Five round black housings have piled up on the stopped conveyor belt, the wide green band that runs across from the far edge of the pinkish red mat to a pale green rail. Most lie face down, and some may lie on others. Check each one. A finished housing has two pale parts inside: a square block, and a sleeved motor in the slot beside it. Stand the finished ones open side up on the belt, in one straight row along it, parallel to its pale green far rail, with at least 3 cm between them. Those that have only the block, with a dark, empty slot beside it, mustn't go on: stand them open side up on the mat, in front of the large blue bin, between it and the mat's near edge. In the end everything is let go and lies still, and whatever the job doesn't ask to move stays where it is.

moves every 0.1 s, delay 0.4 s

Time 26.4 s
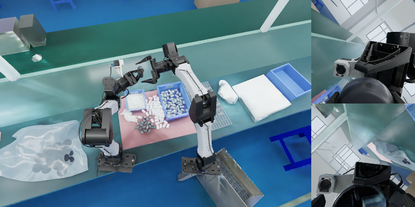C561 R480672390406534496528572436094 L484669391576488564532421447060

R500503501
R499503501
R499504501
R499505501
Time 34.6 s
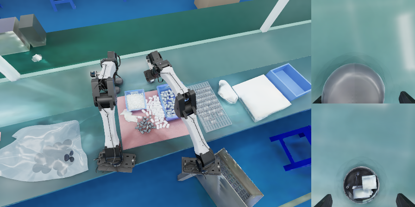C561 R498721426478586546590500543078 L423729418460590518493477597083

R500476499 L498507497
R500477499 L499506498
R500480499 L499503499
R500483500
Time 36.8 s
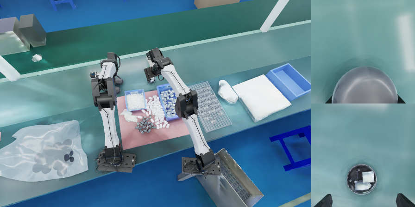C561 R498714425477585547590500543078 L422731417459590518493477597060

R497500494494504509500 L501476500
R494495486488507518500 L506463506504502497490
R492490480483510526500 L511452514509504495490
R492483473477513532505 L525456526518511488490
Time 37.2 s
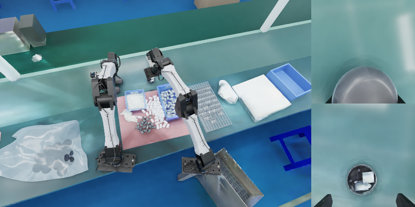C561 R498714425477585548590500543078 L422731417459589518494477597060

R493473470475515535505 L538458535527517483490
R494460470474516537505 L549455540535522480490
R492454467473516537500 L555451545541526479490
R490451466471515536500 L559443545545529480490
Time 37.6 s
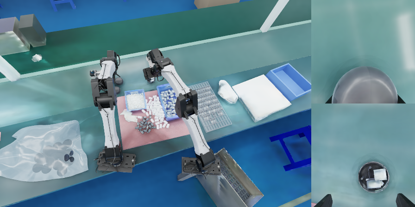C561 R495716421468586540591517537079 L423728418461590519494477597060

R490452464468514536500 L561435543547531481490
R492452463466513535505 L563425534549533484490
R495452461464512534505 L564416526550535485490
R498448462463511533505 L564410511551536489490
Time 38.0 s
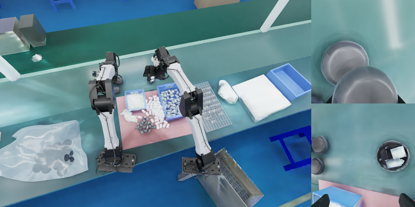C561 R494709414448581525585550514085 L433726422481589542504458591060

R499443462463509532500 L562404501552537491490
R500443464465507530500 L561402487553537494490
R502445465466506528500 L560400476554538496490
R503452469470504523500 L558402462554537498490
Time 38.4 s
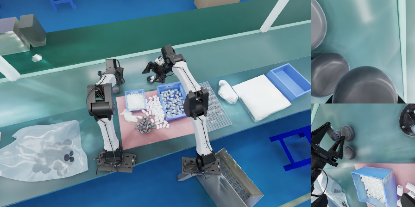C561 R492699405428569511567572483090 L447720425507571570516430570060

R503457474475503520500 L556404450555537500490
R504464480481501516500 L550411445552535502490
R504471483485501512500 L545417442550532504490
R505475488489500510500 L537426447545527504490
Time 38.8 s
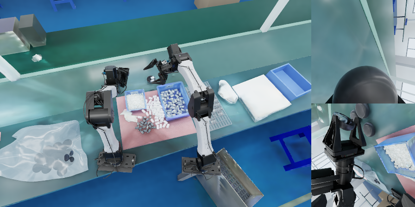C561 R492687396414551499546576454091 L460707418534543584526410535060

R505477489491500508500 L532435451540523504490
R505480491494500507500 L526445461533519504490
R505481492495500505500 L521452469528515504490
R505482493497500505500 L516458475524512503490
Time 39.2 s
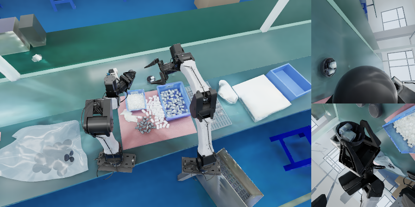C561 R491681392409541493536571440091 L472695403557515581531405495060

R505483493497500504500 L514463479520510503490
R505483494498500504500 L512467483517509502490
R506483494498500504500 L511469487515507502490
R505484495499500504500 L510470489514507501490
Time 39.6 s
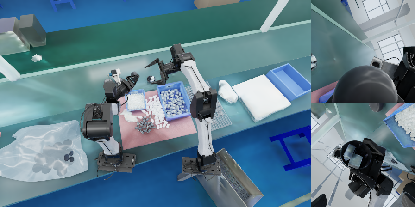C561 R491680391408538491535569437091 L477688394567501575532409473060

R503487496 L509471489513506501490
R501492497 L509472490513506501490
L508473490512505501490
R499503500 L507476492511504501490
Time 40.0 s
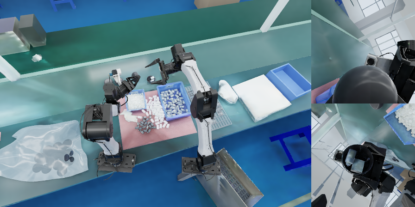C561 R492678391407536491533569435091 L479687392569499572532411468060

R499504501 L505482494508503501490
R499504501 L502491498505502500490
R499504501 L500497501
R500504501 L500500502
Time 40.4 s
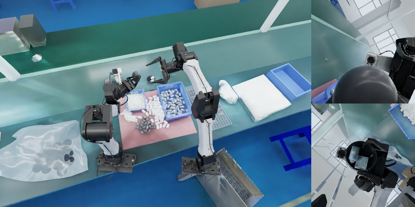C561 R493674390406534491531570436091 L480683391571495570531413461060

R500504502 L499502503
R500504501 L499503504
R499504501 L499503504
R500504501 L499503503
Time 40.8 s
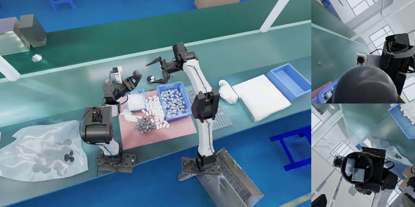C561 R493674390406534490531570435091 L481679389573490567531417454060

R500504502 L499503503
R500503501 L499503502
R500503501 L500502501
R500503501
R500502501
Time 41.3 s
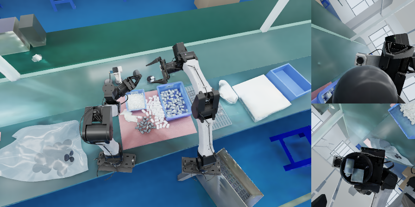C561 R493675390406534490531570435091 L481679389573490567531417454060

R500502501
hold
R500502501
hold
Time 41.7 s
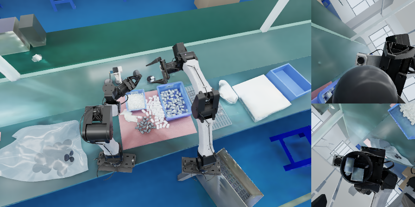C561 R493675390406534491531570435091 L481679390573491567531416455060

R500502501
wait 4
R490501502500501499500
R480500504
R470500505
R461500503500501499500
R461504502
R467510502
R476511504
R482508504
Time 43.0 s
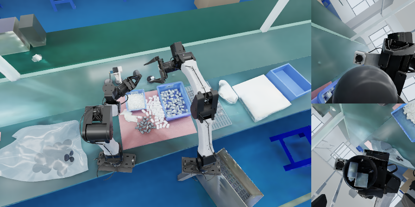C561 R488675391406535492531570436091 L481679390573491567531416455060

R486503504
R489503502
R492502500
R494502500
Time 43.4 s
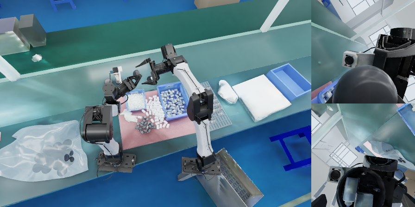C561 R479678390407536491532568435091 L481679390573491567531416455060

R495501499
R495500499
R495500498
R496500498
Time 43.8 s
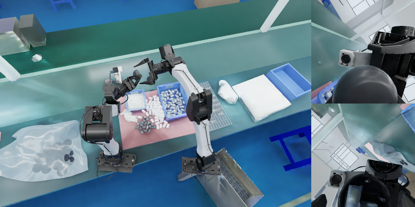C561 R477679391407535493531569435091 L481679390573491567531416455060

R497501499
hold
hold
hold
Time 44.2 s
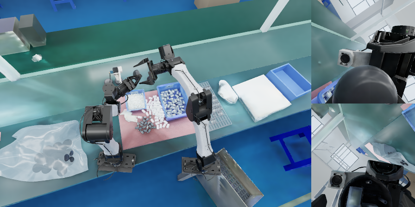C561 R476679391407535493531569435091 L481679390573491567531416455060

R501500500500500500460
R501500500500500500460
R500500500500500500477
R500499500500500500491
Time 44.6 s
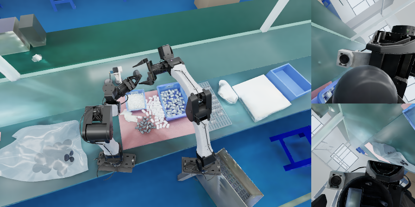C561 R475679391407535493531569435091 L481679390573491567531416455060

R500499500500500500492
R500499500500500500492
R501499500 L500501499499500501520
L500500499499500501520
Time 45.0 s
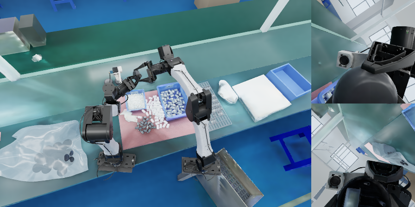C561 R475679391407535493531569435060 L481679390573491568531416455060

L499500499500500501514
L499497498
R510500505 L490496497501500500500
R520501510501500500490 L481496497500499500500
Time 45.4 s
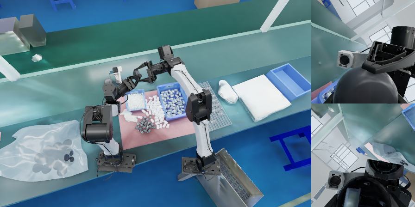C561 R475679391407535493531569435060 L481680390573491568531416456071

R527511521509501494490 L472499516494494499500
R533521530516502490490 L469502535488490497500
R532534536524502481490 L472508557480485496500
R529544537529502475490 L471518573474481496500
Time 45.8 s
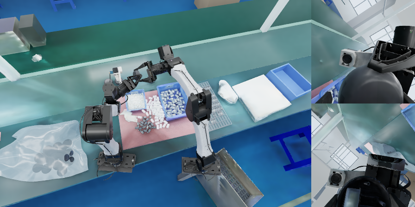C561 R476679391407536492532569435060 L480681390573493568531415458078

R530548538533500469490 L467535579467476497500
R533548539534499466490 L465548578462474499500
R538544541534497463490 L463556569460472501500
R542542541533496462490 L462560560459472504500
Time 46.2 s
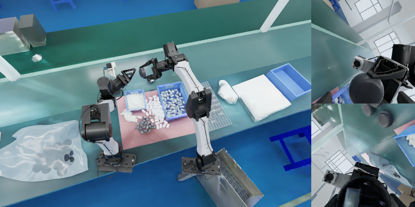C561 R484684401411545502537575445060 L471678400566497575533412467078

R547538540531494459490 L463564546459473507500
R550536538529493458490 L463567535458474509500
R554531537527492456490 L463568520458475512500
R558529534524491454490 L463568509458476514500
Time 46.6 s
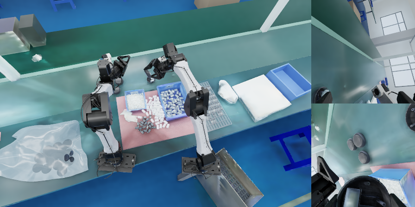C561 R491698412427566519559575470060 L460686424547520586535406502078

R559526534521491454490 L462565494457477517500
R560524533518491454490 L462561484457479519500
R553529528513492460490 L462555471457481521505
R546533523510493466490 L462551461457483523505
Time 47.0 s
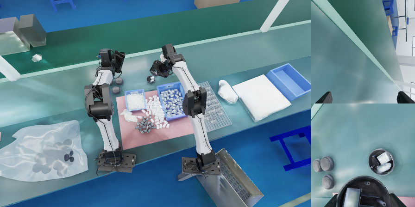C561 R503709422452581535585553494060 L450698438525551582536416542078

R532536520507496477490 L463544451457485524500
R521540518505498486490 L464537445458488525500
R512532516504499493490 L468529445462490522500
R509527514504500496490 L472523447466493520500
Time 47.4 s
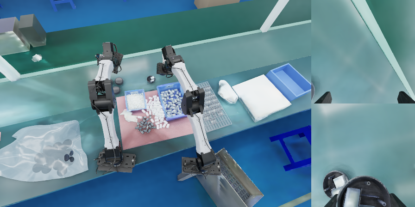C561 R516717431480586547598517509060 L440709438501579562536442573081

R508519510503500497490 L478518454473495516500
R509513508503501498490 L482514462478496513500
R508509507503501498490 L487512470482498510500
R508507506502501498490 L489510479486498509500
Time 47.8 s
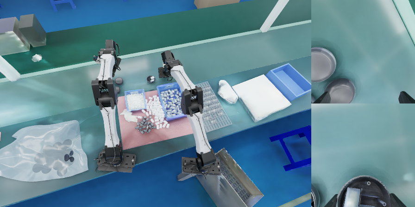C561 R520728434490587549599504514060 L433715429480592533535475590083

R508503506502501498490 L492511483489499507500
R508502505 L494511486491499505500
R508502505 L496511488492499504500
R508502505 L496511490493499504500
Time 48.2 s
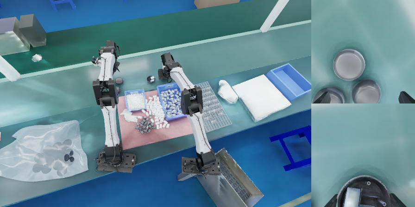C561 R520732435490586550599503514060 L429716421471594518533492594083

R508502504 L496511491493499504500
R505503503 L496511492494499504500
R503502501 L497510493495499503500
R500502500 L497506494496499502500
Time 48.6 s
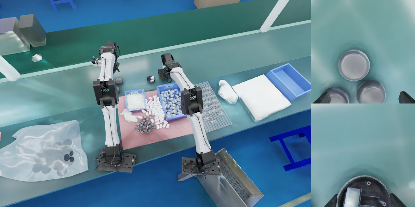C561 R521732435491586550599502514060 L428716420470594515533496594083

R499501499 L498503496
R499502499 L499503498
R499501499
R499501499 L500498501
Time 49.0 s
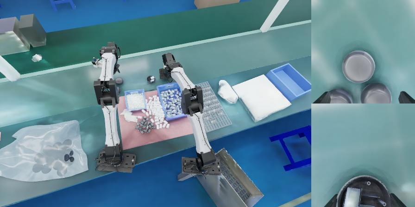C561 R523732436492585552599501513060 L428718418467594511533500594083

R499501499 L500496502
L500497502
L500497502
hold
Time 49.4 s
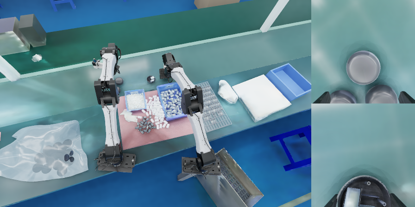C561 R523732436492585552599501513060 L427720417466594508533504594083

hold
hold
R500500499499500500520 L495511501
R500499499499500500520 L489522502
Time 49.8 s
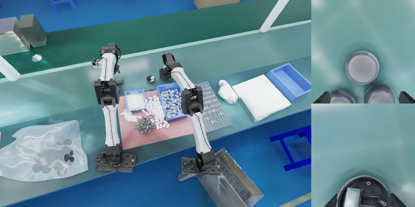C561 R523732437492585552599501513060 L427719417466594509533503595083

R499498499500500500515 L487532502
R499495500 L486531503
R500481498 L488523506504501500500
R501468496 L491519507504502500500
R501455494 L495511508504503500500
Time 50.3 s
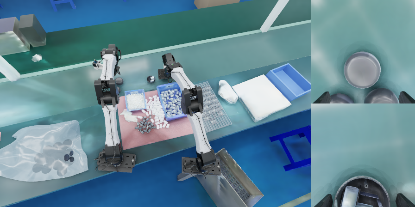C561 R523734436493586551599501513078 L427724417466594507532504595083

R501441494 L496504508504503500500
R500439496504500501500 L497502505503502500500
R501444495503500501500 L497501501
R502454493 L497500500
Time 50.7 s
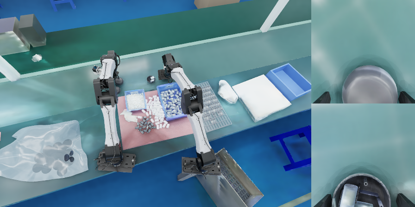C561 R523734435493587549599500513078 L424734416466594506531505595083

R502460494 L497499499
R501471494 L497499499
R501475495 L497499499
R500473498503501501500 L497499498
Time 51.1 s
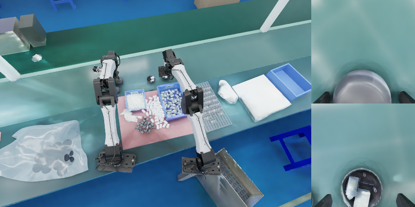C561 R523724435493587550599501513078 L424735418466594509532503595083

R500473500504501501500 L498499498
R500473501504501501500 L498499498
R500476501504501501500 L499499498
R500481500503501501500 L500499498
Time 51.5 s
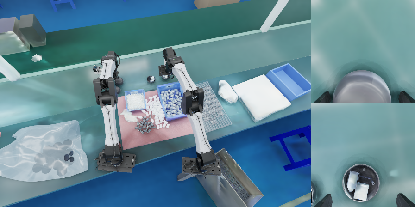C561 R524722433493588548599500513078 L424735418466594509533503594083

R500487499 L500499498
R500492499 L501499498
R500496500 L501499498
L501499498
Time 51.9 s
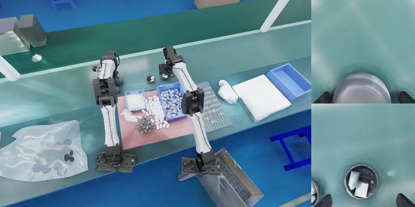C561 R524718434493587550599500513078 L423735419466593510533502594083

L501499498
L501499498
R499502501 L501499499
R499503501
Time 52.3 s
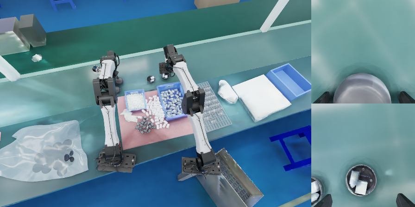C561 R524715433493586551599501513078 L423735419466594510533502594083

R500503501
R500504500
R500504500
R500504500
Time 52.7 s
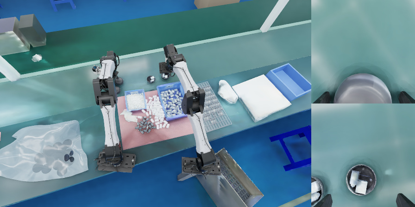C561 R524715434493586551599501512078 L423735418466594510533502594083

R500504500
R500504500
R500504500
R500504500
R500504500 L501499501501500500468
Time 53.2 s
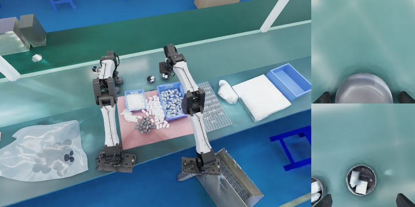C561 R524714434493586551599501512078 L423735418466594509533503594083

R500503500 L501499501501500500468
R500502500 L500500501501500500482
L500499502501500500492
L500499502501500500492
L500499502501500500492
R495497496499501505500 L500488502
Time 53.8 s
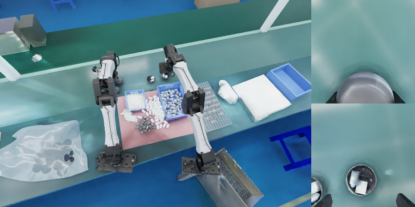C561 R524715434493586551599501512078 L423735417466594508533503594060

R491495492497503510500 L500477502
R482486482493506520500 L504462507504500498490
R474471475491510529500 L507450513509500496490
R469460466487513536505 L521453522518501489490
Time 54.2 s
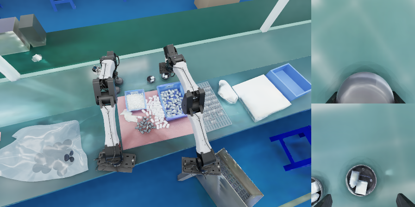C561 R524716434493586551599501512078 L423735417466594508533503594060

R466454460483515539505 L533459528526502483490
R465453456479515540505 L544460532533504477490
R465456452475515540500 L549458540539506474490
R467459448471515539500 L555452540543509473490
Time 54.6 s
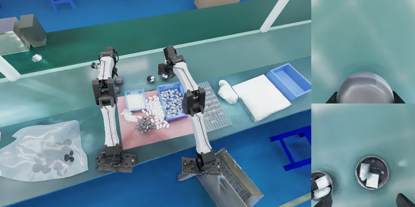C561 R520717429483588544598517505079 L424726419469594512534499594060

R469458446469515538500 L558447538545512473490
R472452447467514536505 L560439528546515473490
R473447447466514536505 L559431521547517474490
R476444447465513534505 L559425506548520475490
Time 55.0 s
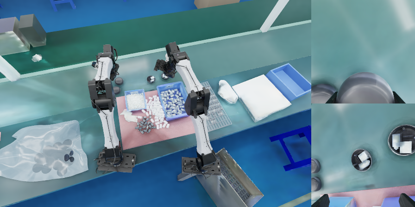C561 R510705417458585532586549485085 L434717421488593534533471590060

R479443445463511533500 L559420495548522476490
R482443448464509530500 L558421479547525478490
R485446451464508528500 L556420469546527480490
R489455458468506523500 L552425456545528483490
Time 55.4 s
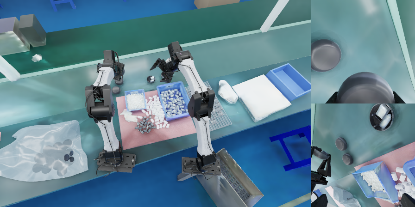C561 R502694403436575516563563455090 L449708422514576564530436570060

R492461464472504519500 L549429448543529485490
R495468472479502515500 L542437444540527488490
R497474477483501512500 L537443442537526491490
R499479481487501509500 L530452449533522493490
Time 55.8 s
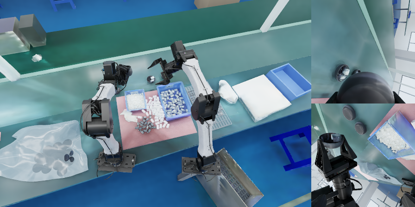C561 R497680390420560502542558430092 L465695411540545579525411538060

R500481484490501508500 L526459454529519495490
R501483487493500506500 L520466466524515497490
R501484490496500505500 L515471474520511498490
R501485492498499504500 L511474482516509499490
